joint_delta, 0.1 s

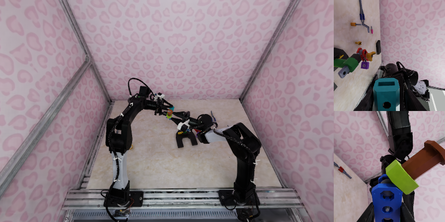R joints 29 115 56 76 -45 -51, 377 36 238, 26 94 21, 39 -30 87, 32. L joints -11 122 106 -40 75 -37, 440 51 235, -5 -97 -22, 2 -23 97, 43. Camera -133 67 872, 66 0 -75, -1 -100 -1

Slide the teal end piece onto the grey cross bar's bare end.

R500500500500500500468 L496490482521479474501
